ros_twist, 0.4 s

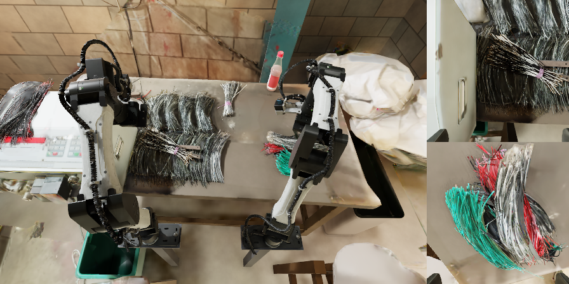R 346 -322 203, 6 -3 -100, 93 -36 6, 93. L 272 257 312, 45 1 -89, 0 -100 -1, 94. Camera -187 -4 877, 56 0 -83, 1 -100 1

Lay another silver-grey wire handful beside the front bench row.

right_twist: {linear: {x: 0.014, y: 0.008, z: -0.017}, angular: {x: -0.04, y: 0.06, z: 0.03}}
right_gripper: {position: 0.094}
left_twist: {linear: {x: 0.000, y: 0.000, z: 0.000}, angular: {x: 0.00, y: 0.00, z: 0.00}}
left_gripper: {position: 0.094}
